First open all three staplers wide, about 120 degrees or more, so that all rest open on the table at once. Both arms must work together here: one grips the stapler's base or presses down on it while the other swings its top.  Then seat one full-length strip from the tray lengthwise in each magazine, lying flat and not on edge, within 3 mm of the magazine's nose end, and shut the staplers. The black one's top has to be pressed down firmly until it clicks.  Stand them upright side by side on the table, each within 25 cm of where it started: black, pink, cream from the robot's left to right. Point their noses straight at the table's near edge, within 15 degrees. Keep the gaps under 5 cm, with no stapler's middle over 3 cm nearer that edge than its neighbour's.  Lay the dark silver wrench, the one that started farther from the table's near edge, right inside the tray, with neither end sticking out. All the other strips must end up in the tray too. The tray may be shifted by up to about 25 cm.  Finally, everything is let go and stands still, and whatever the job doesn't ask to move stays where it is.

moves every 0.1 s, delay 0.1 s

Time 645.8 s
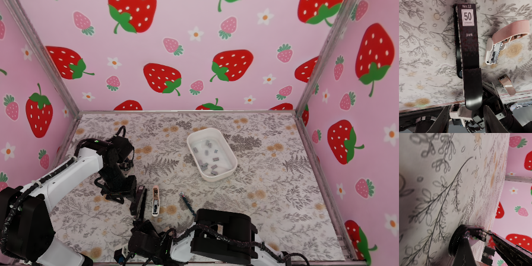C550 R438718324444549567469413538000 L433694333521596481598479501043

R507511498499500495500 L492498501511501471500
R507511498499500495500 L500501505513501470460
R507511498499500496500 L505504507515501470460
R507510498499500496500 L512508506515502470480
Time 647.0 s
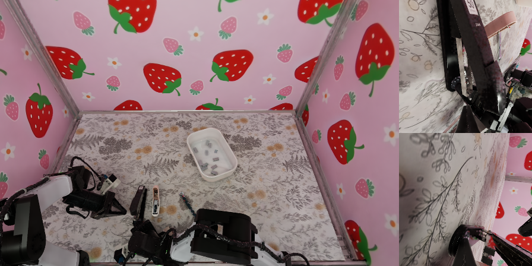C550 R438718324444549567469413538000 L430706328575566497566425502000

R507511498499500495500 L506502501503498489500
R507511498499500495500 L506503501503498490500
R507510498499500496500 L505502501503498491500
R507510498499500496500 L505500502503499492500
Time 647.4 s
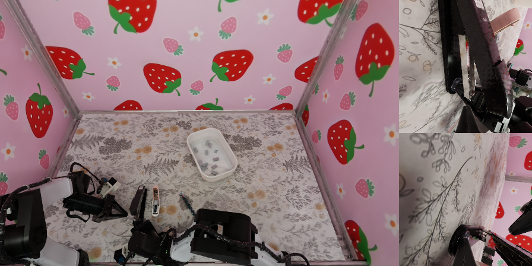C550 R438718324444549567469413538000 L430708327579562497562421504000

R507510498499500496500 L504498503503499493500
R507511498499500495500 L504497503503499494500
R507511498499500495500 L504496503503499494500
R507511498499500495500 L504496502503499495500
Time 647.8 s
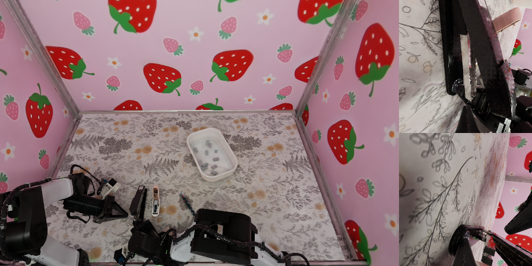C550 R438718324444549567469413538000 L431709327580560498560420503000

R507510498499500496500 L504496502503499495500
R507510498499500496500 L503497501502499496500
R507510498499500496500 L502497502502500497500
R507511498499500495500 L501498501
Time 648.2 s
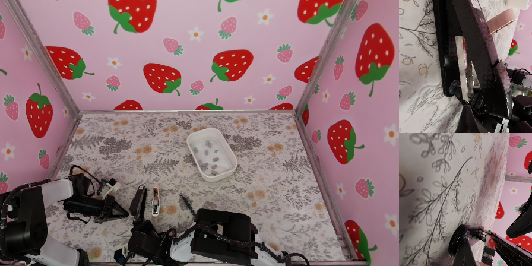C550 R438718324444549567469413538000 L431708328582557500557418502000

R507511498499500495500
R507511498499500495500
R507511498499500496500
R507510498499500496500
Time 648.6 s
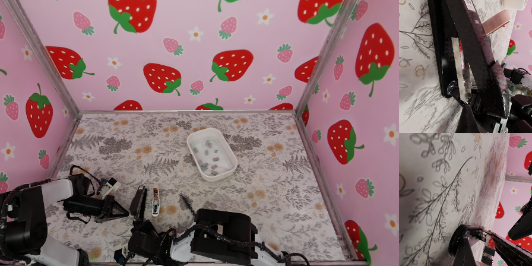C550 R438718324444549567469413538000 L432708328583556500556417501000

R507510498499500496500 L507502502498497500500
R507511498499500495500 L514504505498495500500
R507511498499500495500 L520502498496497500500
R507511498499500495500 L524496492497500500500
R507511498499500496500 L516487496496500500500
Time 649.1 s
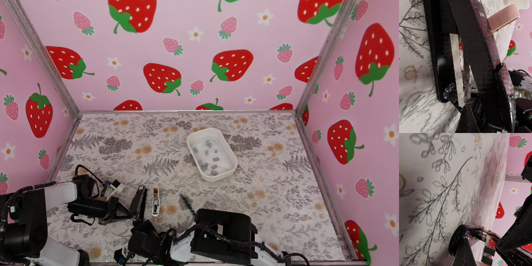C550 R438718324444549567469413538000 L436709326583556499556417504000

R507510498499500496500 L509481500495499500500
R507510498499500496500 L503470519497498500500
R507511498499500495500 L503459535500499500500
R507511498499500495500 L502459544503499500500
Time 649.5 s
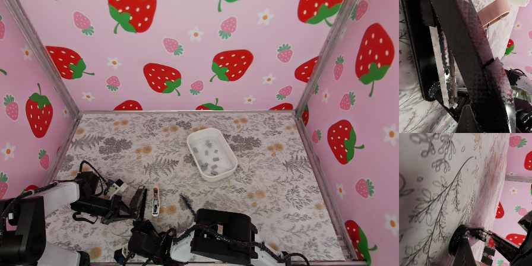C550 R438718324444549567469413538000 L438704328583556497556418507000

R507511498499500495500 L502467542502500500500
R507510498499500496500 L503477534
R507510498499500496500 L503483534498500500500
R507511498499500496500 L503486536
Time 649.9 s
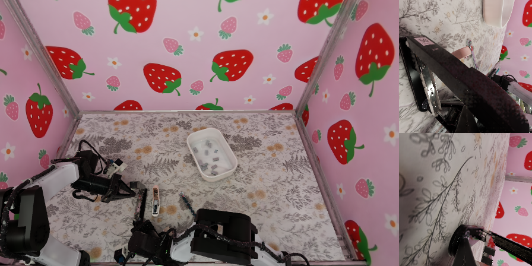C550 R438718324444549567469413538000 L438695342583556499556418504000

R507511498499500495500 L503489536501500500500
R507511498499500495500 L503491526
R507511498499500495500 L503494521
R507511498499500496500 L503496519
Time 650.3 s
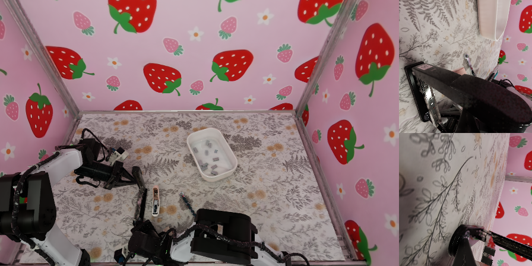C550 R438718324444549567469413538000 L438693352582557500556418502000

R507510498499500496500 L503498520
R507511498499500496500 L503498518
R507511498498500495500 L503497515
R507511498499500495500 L504496513
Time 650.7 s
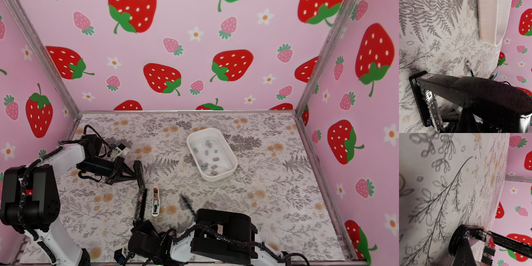C550 R438718324444549567469413538000 L438694357583556500556418503000

R507511498499500496500 L504496513
R506510498499500496500 L504496512
R507510498499500496500 L503496513
R507511498499500495500 L503496510
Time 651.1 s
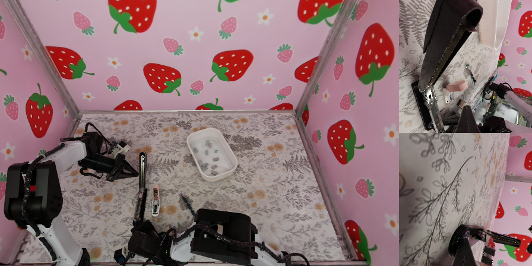C550 R438718324444549567469413538000 L438694361583556500556418503000

R507511498498500495500 L503495507
R507511498499500495500 L503495504
R507510498499500496500 L503495504
R506510498499500496500 L503495504
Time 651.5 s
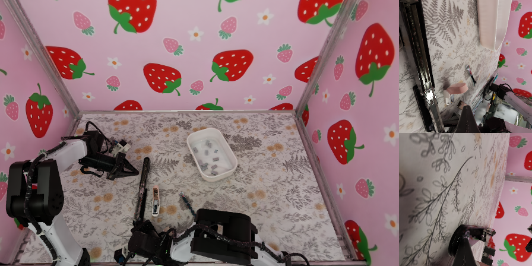C550 R438718324444549567469413538000 L438694362583556500556418503000

R507510498499500496500 L503495504
R507511498499500495500 L503496503
R507511498499500495500 L502498501
R507511498498500495500
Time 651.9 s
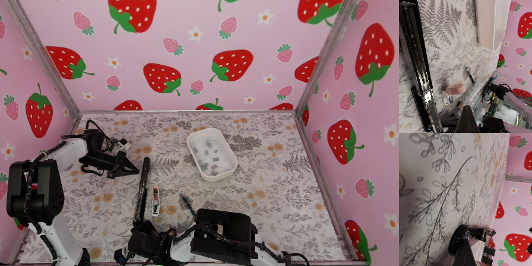C550 R438718324444549567469413538000 L438693363583556500556418503000

R507510498499500496500
R506510498499500496500
R512506498498501492500 L486499497
R517502498497502487500 L472498494
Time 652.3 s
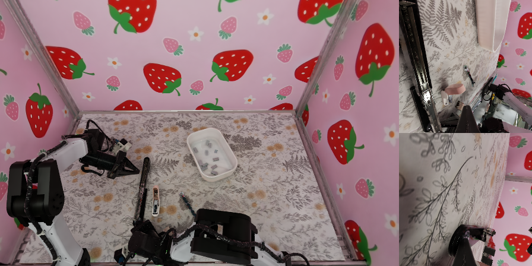C550 R438718324444549567469413538000 L438693363583556499556418503000

R522489492497501487500 L474499494
R524476486498500488500 L482500495
R524465483499499491500 L494501494
R512451487500500499500 L499501495502503501500
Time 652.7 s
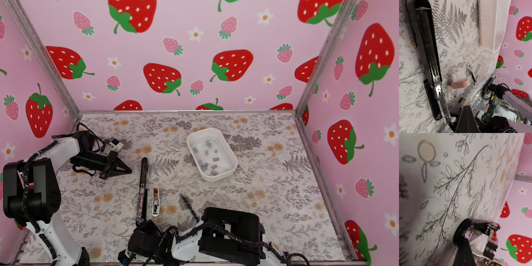C550 R444718322452559565457420541000 L432692362583556501556417505000

R498437493500502508500 L499502497
R485423499500503517500 L499502498
R480429502501504519500 L499502498
R477433503502503520500 L499502498
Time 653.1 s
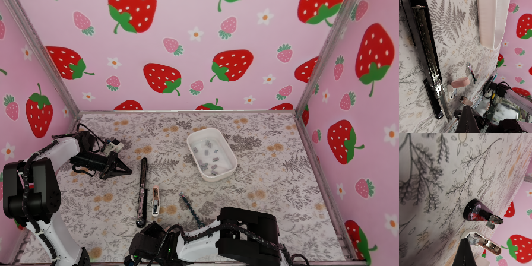C550 R450711319457565562450425544000 L432692362583556501556417502000

R484430506499506525540 L502504496497495507540
R491422508496508530540 L505507495495490513540
R489424507497508529540 L505506495496490512532
R489434507499507526540 L501501501499492510509
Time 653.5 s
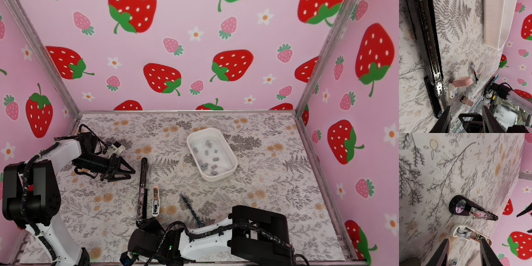C550 R450704319453564561458423548043 L433694359580560500560420507041

R502450510496509524540 L498502501498488512505
R515457512492511526529 L500507494494484516500
R527456516489514530513 L507505481493482520500
R528452517488516533505 L512501476494481522500
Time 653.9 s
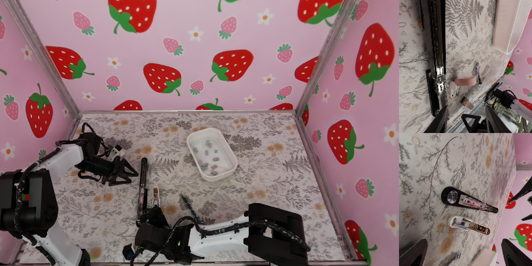C550 R456701320452564560469424557092 L435695356573569502567428517047

R511452512493512530500 L506501486497484517500
R509456512493512530500 L505502487496482518500
R513459512492512530500 L506505484496480520500
R510460512494510527500 L504505487497484517500
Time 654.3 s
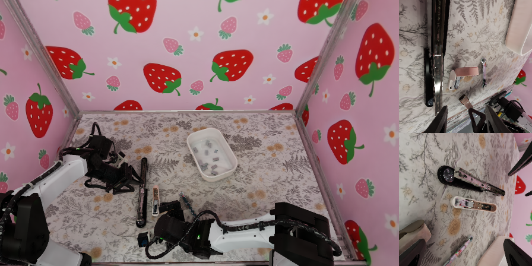C550 R467700323452566558486429569095 L441694347559580504577442527047

R511456514494511529500 L506501484498483517500
R512457513493511530500 L506501483498480519500
R510461512495510527500 L504503485498482517500
R512460513494511527500 L506501480498482518500
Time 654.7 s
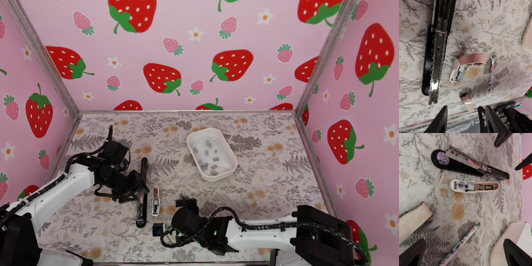C550 R478700325451567555502438578095 L447694338545589505583456535047

R513461513493511528500 L505502480497479520500
R510463512495509525500 L503501484498482517500
R514464512494510525500 L507496483499482517500
R515465512493510526500 L508493485500480518500
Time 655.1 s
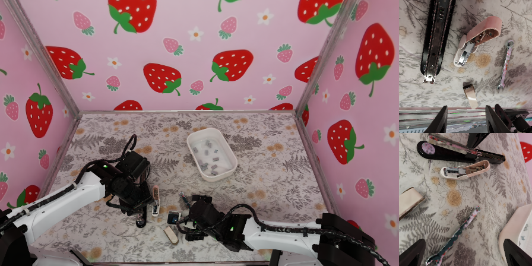C550 R486699328448567553519448584095 L452695328529596502586473543047

R512467510496508523500 L508494488501483515500
R514466512495509524500 L512497486500484515500
R515466512494509525500 L513498486501483517500
R511467511496507522500 L512498491502486514500
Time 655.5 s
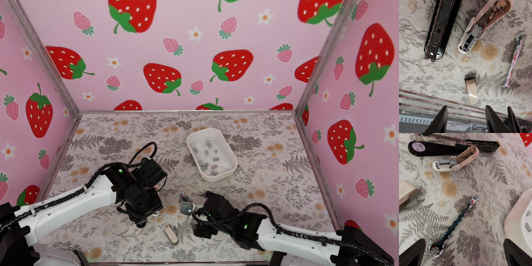C550 R496699330445568549535465587095 L459694320512599501585489552047

R512466511497507522500 L518502495503489510500
R511467511497506522500 L521506501504490507500
R512469511498506522500 L524507503505492506500
R513467514500507521500 L515519500504494505500
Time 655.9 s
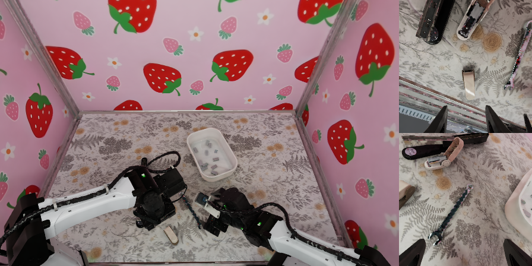C550 R505698332443567548549480585095 L468696316503600500584497554047

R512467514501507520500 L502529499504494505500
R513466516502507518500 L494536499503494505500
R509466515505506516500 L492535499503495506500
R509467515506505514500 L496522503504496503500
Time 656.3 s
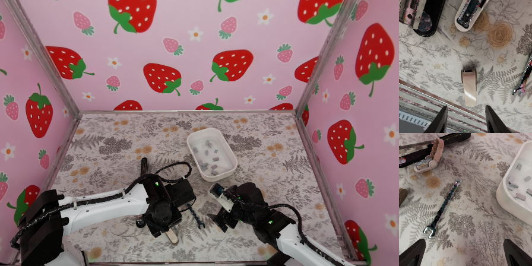C550 R512697334441565548558492581095 L468703313499600498584502555047

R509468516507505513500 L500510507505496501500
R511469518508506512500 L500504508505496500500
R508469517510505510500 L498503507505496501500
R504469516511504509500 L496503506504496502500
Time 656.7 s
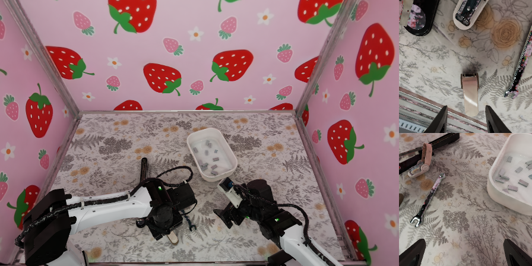C550 R517697336440563549564501577095 L468707313499600499584501555047

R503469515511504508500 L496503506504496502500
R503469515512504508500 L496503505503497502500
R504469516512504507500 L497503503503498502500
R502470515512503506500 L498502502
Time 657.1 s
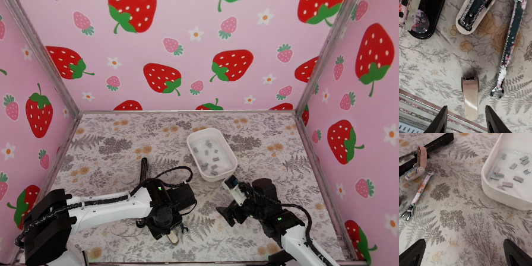C550 R520697337440563550567505574095 L468707314498600501582501557047

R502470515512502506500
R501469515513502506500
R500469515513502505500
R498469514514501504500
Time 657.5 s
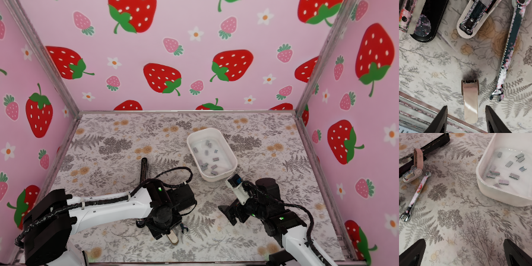C550 R522697338441562551569507572095 L467708315497600503581501558047

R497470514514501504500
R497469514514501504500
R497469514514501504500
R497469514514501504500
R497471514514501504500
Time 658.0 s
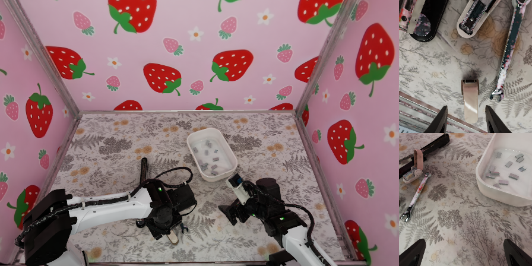C550 R522695338440561552569507572095 L467708315497600503582501558047

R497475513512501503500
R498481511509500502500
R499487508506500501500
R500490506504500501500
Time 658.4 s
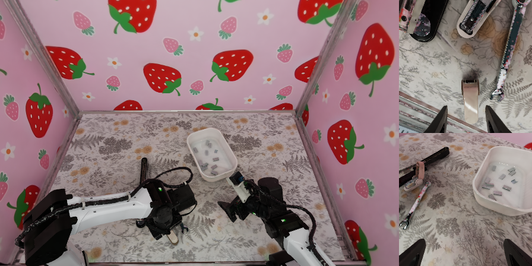C550 R521691340439555557569503572095 L467708315497600503582501558047

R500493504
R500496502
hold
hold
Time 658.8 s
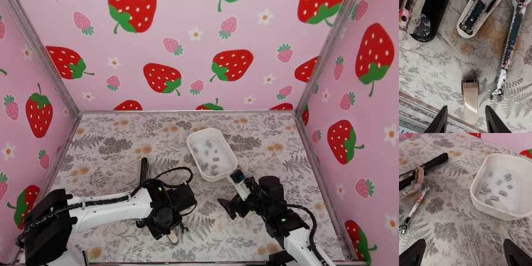C550 R521689342439553559570502572095 L467708315497600503582501558047

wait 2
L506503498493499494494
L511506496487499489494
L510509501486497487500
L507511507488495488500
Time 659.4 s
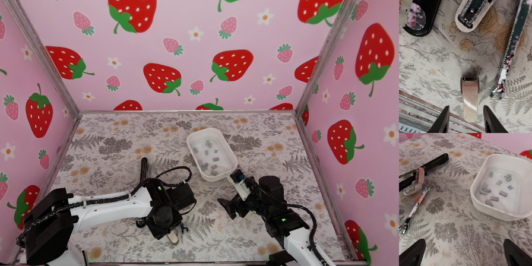C550 R521689342438553558570502572095 L468709314501600497581501559042

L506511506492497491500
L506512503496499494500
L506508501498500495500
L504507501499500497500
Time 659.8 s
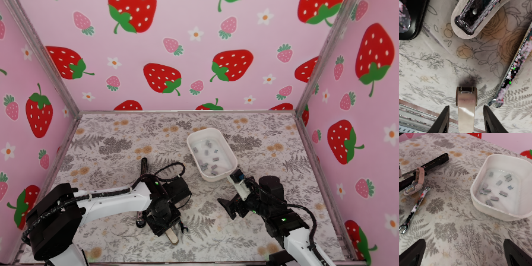C550 R521689342438553558569502572095 L468713316507599490578501563042

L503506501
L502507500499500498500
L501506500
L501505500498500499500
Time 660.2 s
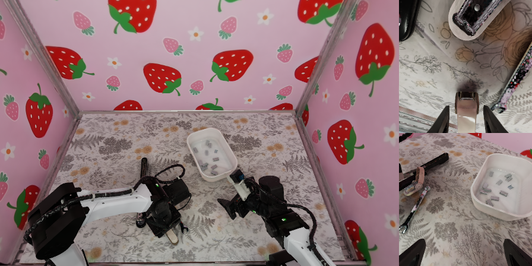C550 R521689342438553558569502572095 L468716315508599489578501563042

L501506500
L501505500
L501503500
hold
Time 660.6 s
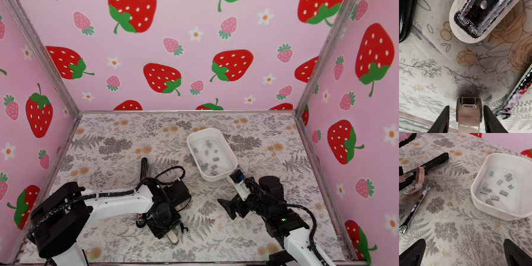C550 R521689342438553558569502572095 L468718315507599488578502563042

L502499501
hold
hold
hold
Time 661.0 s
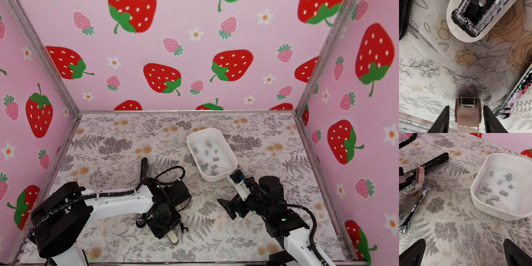C550 R521689342438553558569502572095 L468718315508599488578501562042

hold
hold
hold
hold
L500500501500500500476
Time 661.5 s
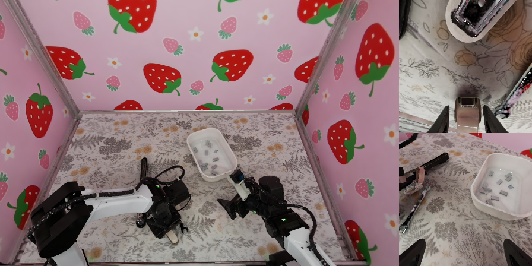C550 R521689342438553558569502572095 L468718315509599487578501562042

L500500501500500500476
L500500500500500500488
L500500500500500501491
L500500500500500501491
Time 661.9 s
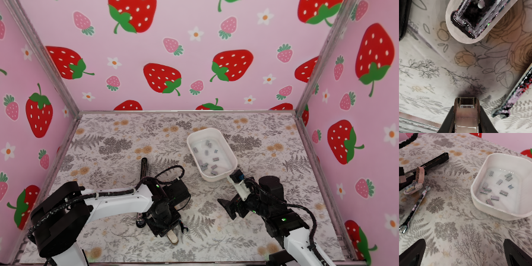C550 R521689342438553558569502572095 L468718315509599487578501563027

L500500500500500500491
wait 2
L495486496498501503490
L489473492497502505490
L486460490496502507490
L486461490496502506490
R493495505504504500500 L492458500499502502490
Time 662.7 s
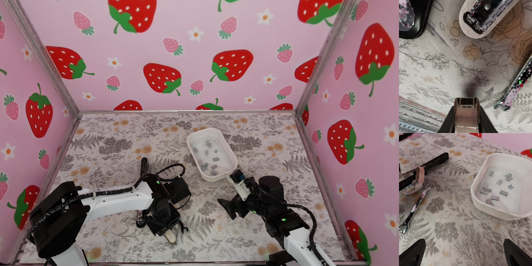C550 R521689342438553558569502572095 L467713314504599484578506562027

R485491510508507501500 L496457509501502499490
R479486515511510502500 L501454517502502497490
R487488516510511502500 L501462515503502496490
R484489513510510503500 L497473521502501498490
